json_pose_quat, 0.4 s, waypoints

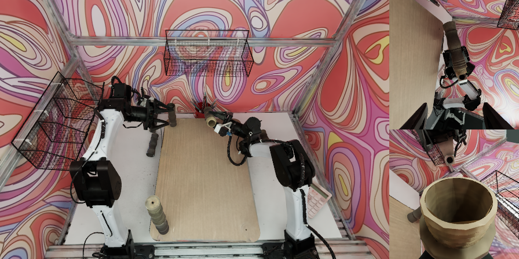R 487 -19 246, 36 91 21, 41 -36 84, 35. L 431 152 312, 21 -91 -36, 19 -32 93, 65. Camera -112 61 894, 63 -2 -78, -2 -100 1
{"right": {"position": [0.487, -0.019, 0.246], "rotation": [0.065, -0.279, -0.563, -0.775], "gripper": 0.035}, "left": {"position": [0.431, 0.152, 0.312], "rotation": [0.565, 0.813, 0.138, 0.033], "gripper": 0.065}}

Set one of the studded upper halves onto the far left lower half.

{"right": {"position": [0.439, 0.038, 0.278], "rotation": [0.063, -0.121, -0.622, -0.771], "gripper": 0.029}, "left": {"rotation": [0.566, 0.812, 0.137, 0.033], "gripper": 0.067}}
